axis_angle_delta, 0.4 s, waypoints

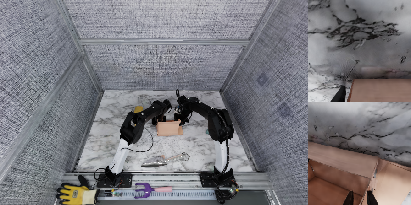R 348 -90 41, -17 37 -91, 6 -92 -38, 18. L 364 41 16, 5 4 -100, 1 -100 -4, 40. Camera -124 72 881, 64 0 -77, 0 -100 0

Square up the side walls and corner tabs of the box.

right position: 0.4 0.1 -0.9; rotation: -0.99 -0.11 0.00 1.3; gripper: 1.7
left position: 0.2 -0.1 -1.3; rotation: 0.98 0.18 0.06 0.2
